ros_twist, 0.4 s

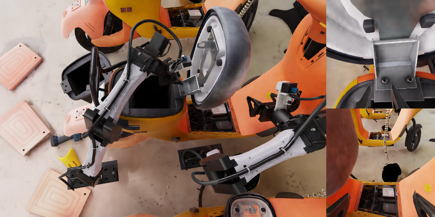R 191 -432 737, 84 0 -55, -2 -100 -3, 92. L 341 -163 644, -16 -72 -68, -99 10 12, 26. Camera 51 2 1321, 24 -11 -96, -15 -98 8

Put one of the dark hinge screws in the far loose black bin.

right_twist: {linear: {x: 0.000, y: 0.000, z: 0.000}, angular: {x: 0.00, y: 0.00, z: 0.00}}
right_gripper: {position: 0.092}
left_twist: {linear: {x: -0.002, y: 0.002, z: -0.003}, angular: {x: 0.00, y: 0.01, z: 0.00}}
left_gripper: {position: 0.027}
